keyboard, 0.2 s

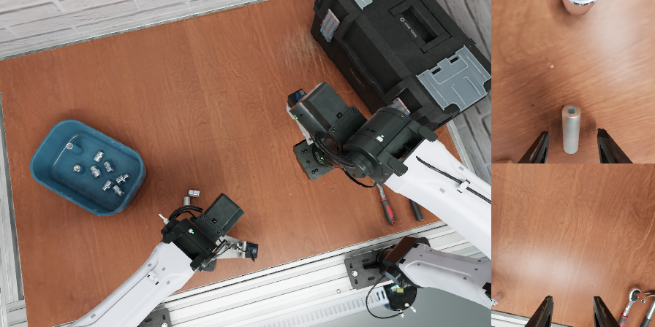R 132 603 151, -11 97 21, 87 -1 50, 40. L -87 746 -27, -2 100 -2, -16 -2 -99, 42. Camera 768, 0 98 21, 100 0 0

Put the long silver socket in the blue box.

L> a1 f2 s1
